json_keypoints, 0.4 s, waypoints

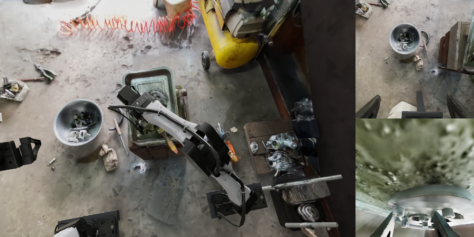R 448 -37 386, 49 -27 -83, 66 74 14, 50. L 275 338 643, 48 1 -88, 0 -100 -1, 92. Camera 109 -66 1156, 31 -6 -95, -18 -98 0
{"right": {"points": [389.4, -5.0, 486.1, 424.6, -63.4, 381.3, 470.8, -11.2, 391.4]}, "left": {"points": [216.8, 336.9, 747.8, 274.7, 282.3, 642.0, 274.4, 394.1, 643.2]}}

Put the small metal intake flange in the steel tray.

{"right": {"points": [391.0, -3.3, 497.1, 428.1, -59.6, 391.8, 474.2, -8.3, 403.9]}, "left": {"points": [216.8, 336.9, 748.0, 274.8, 282.2, 642.3, 274.5, 394.0, 643.4]}}
